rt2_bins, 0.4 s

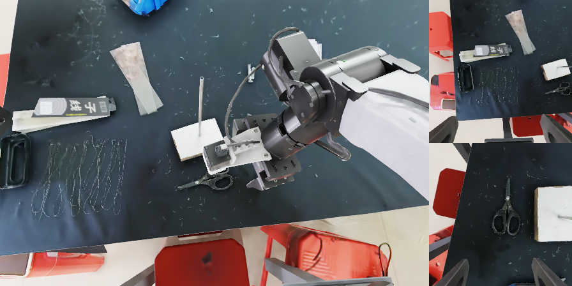R 255 -59 100, -14 41 -90, 96 27 -2, 72. L 270 265 303, 45 -2 -89, -1 -100 2, 92. Camera 151 10 555, 31 -4 -95, -6 -100 2

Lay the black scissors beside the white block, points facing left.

0 128 128 128 129 128 128 53 128 128 128 128 128 128 0
